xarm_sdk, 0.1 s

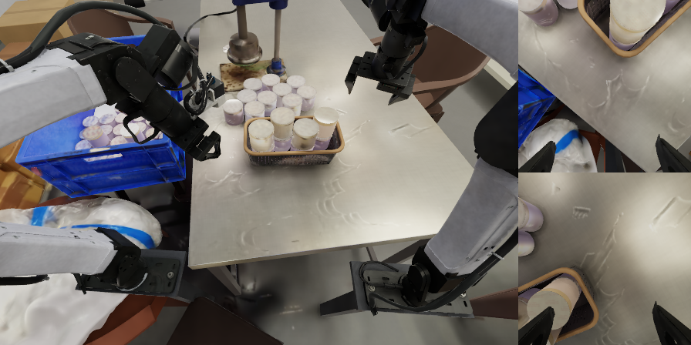R 409 -232 185, 27 -8 -96, -37 -93 -2, 91. L 250 160 173, 29 -22 -93, -62 -79 0, 91. Camera -80 -1 562, 55 6 -83, 6 -100 -3
right.set_servo_cartesian([408.5, -232.1, 185.4, -178.7, -16.1, -21.9])
right.set_gripper_position(839)
left.set_servo_cartesian([250.3, 160.0, 173.2, -179.9, -21.3, -38.1])
left.set_gripper_position(847)

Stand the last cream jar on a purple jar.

right.set_servo_cartesian([405.9, -273.4, 198.1, -179.5, -19.1, -20.3])
right.set_gripper_position(850)
left.set_servo_cartesian([250.1, 160.0, 173.3, -179.8, -21.3, -38.0])
left.set_gripper_position(850)
